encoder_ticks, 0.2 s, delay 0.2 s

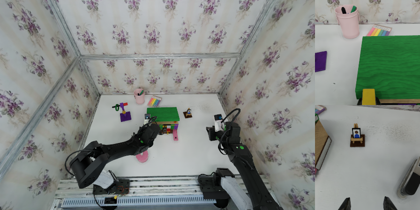R joints -3 45 33 -26 -8 -7, 276 -293 179, 80 11 -59, 13 -99 0, 43. L joints -49 88 43 9 -45 -28, 338 95 149, 91 3 -41, 3 -100 1, 13. Camera -118 48 884, 64 -2 -77, -2 -100 0
2009,2564,2428,1756,1952,1973,43,1491,3044,2533,2149,1535,1733,13

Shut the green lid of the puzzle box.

2009,2564,2428,1756,1952,1973,44,1481,3088,2480,2199,1554,1723,8
